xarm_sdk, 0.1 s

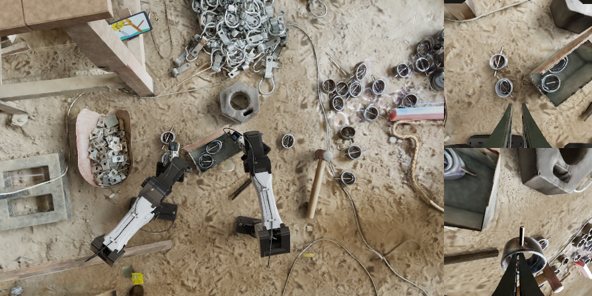R 320 -147 112, 32 -7 -95, 82 -48 31, 5. L 210 155 148, 44 0 -90, 2 -100 1, 16. Camera 215 -27 1444, 6 1 -100, 17 -99 0
right.set_servo_cartesian([320.0, -147.5, 112.2, 161.7, -5.4, 61.6])
right.set_gripper_position(45)
left.set_servo_cartesian([210.2, 154.7, 148.2, 179.5, -26.3, 1.3])
left.set_gripper_position(150)

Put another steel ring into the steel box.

right.set_servo_cartesian([312.9, -84.7, 147.1, 161.7, 1.3, 91.0])
right.set_gripper_position(0)
left.set_servo_cartesian([224.6, 197.5, 111.0, 169.8, -6.0, 24.7])
left.set_gripper_position(154)
